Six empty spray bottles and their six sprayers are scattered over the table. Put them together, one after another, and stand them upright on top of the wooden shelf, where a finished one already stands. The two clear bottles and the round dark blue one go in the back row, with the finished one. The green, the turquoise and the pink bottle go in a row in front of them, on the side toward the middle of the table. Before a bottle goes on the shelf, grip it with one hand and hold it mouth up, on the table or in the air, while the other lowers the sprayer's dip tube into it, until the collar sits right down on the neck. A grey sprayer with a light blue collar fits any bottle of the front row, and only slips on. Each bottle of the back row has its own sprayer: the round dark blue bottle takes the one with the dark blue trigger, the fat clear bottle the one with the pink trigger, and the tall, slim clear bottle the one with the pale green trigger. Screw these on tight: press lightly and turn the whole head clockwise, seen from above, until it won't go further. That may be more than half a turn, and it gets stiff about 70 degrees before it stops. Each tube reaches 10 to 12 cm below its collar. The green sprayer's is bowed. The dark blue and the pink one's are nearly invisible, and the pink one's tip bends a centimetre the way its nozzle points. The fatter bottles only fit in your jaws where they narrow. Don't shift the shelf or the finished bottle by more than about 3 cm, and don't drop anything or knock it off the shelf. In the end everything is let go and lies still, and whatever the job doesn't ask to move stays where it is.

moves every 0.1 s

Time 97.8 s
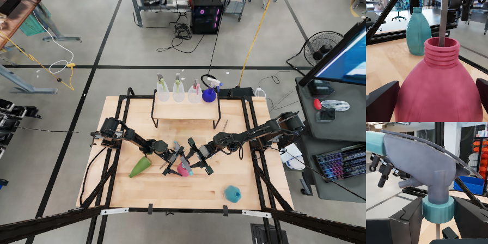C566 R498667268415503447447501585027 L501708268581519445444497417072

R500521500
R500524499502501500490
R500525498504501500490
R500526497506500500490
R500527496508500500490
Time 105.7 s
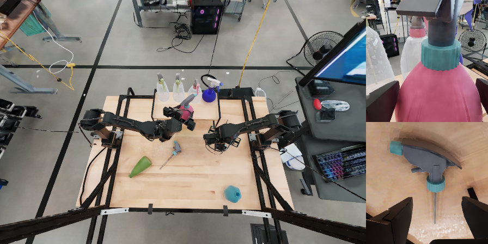C566 R558715321520592534411502545047 L503667342553519583585497447072

R503523509 L501502517
R505527510501500500500 L501503522
R505528511 L501505523500499499490
R504524509 L500505518
R504520508 L500506513
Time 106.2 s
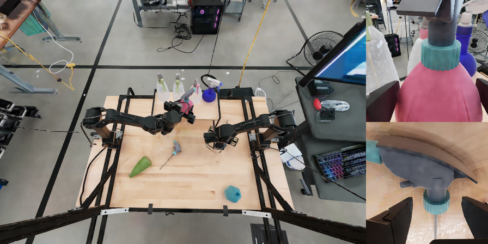C566 R560728326519592535411502545047 L503669352552519583585496448072

R503512505 L500507507
R503507503 L500508503
R500503501500500500460 L500506500
R501502501500500500460 L501504499
R500500500500500500465 L501504499
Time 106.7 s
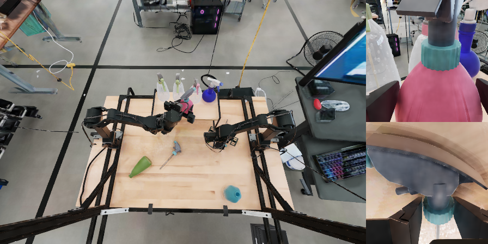C566 R561730327519592535411502545027 L503671353552518584585496448072

R500500500501500500473 L500503500
R501500500501500500473 L500503500500501501514
R500500500500500500473 L500503500500501501509
L500502500500500501508
hold
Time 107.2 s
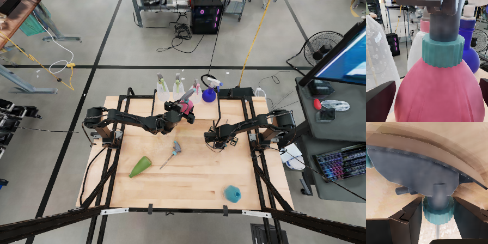C566 R561730327519592535411502545027 L503672353552519583585497447079

hold
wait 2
R500499500 L498499496
R500498499 L496498492
R498491497 L491497484
R496484494 L487496478
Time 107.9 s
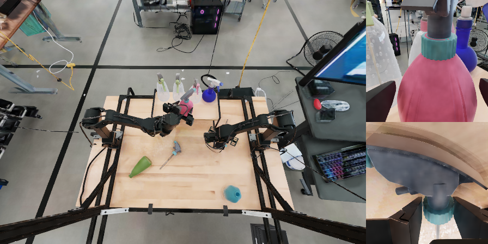C566 R561729326519592535410502545027 L501671350552519583585497447079

R495476491 L482494471500501502500
R494471489 L479495468500502504500
R495474490 L475498466503508511496
R497481493 L473502466506513517500
R499490497 L470508465511520526500
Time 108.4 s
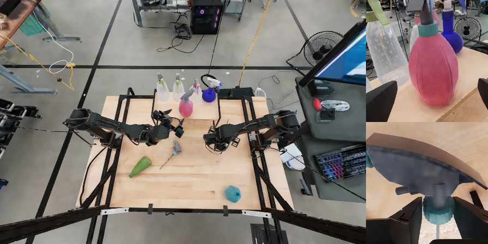C566 R559717322519592535410502544027 L489670332559524577576514437076

R499495499 L467513463514526531500
L466516462516530532500
L466518461517531531500
L466519462518533529500
L465520462518534528500
